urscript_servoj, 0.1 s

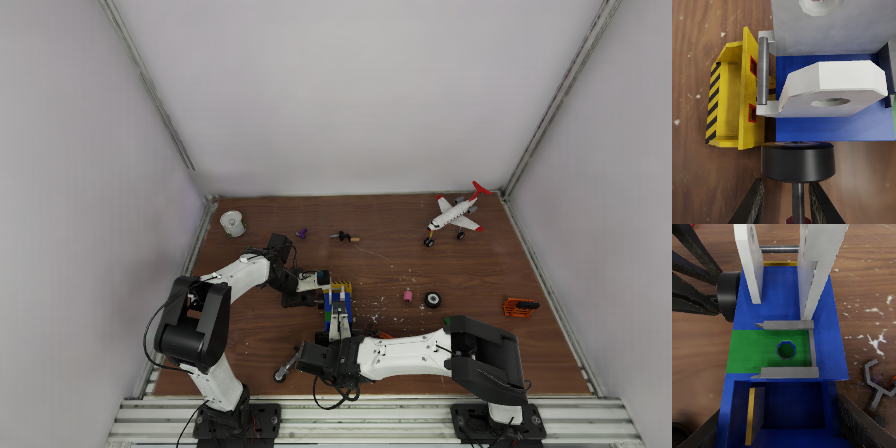R joints 78 112 71 -32 42 70, 190 64 55, 70 7 -71, 4 -100 -5, 72. L joints -15 99 59 -41 31 72, 296 142 49, 1 -53 -85, -100 -2 1, 33. Camera -110 37 879, 64 3 -77, 1 -100 -4
servoj([1.3635, 1.9475, 1.2366, -0.5527, 0.7387, 1.2235]) # right
rq_move(55) # right
servoj([-0.2568, 1.7328, 1.0384, -0.7072, 0.5432, 1.2556]) # left
rq_move(163) # left

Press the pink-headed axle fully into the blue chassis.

servoj([1.3545, 1.9443, 1.2346, -0.6180, 0.7554, 1.2406]) # right
rq_move(86) # right
servoj([-0.2537, 1.7329, 1.0409, -0.7110, 0.5153, 1.2569]) # left
rq_move(162) # left
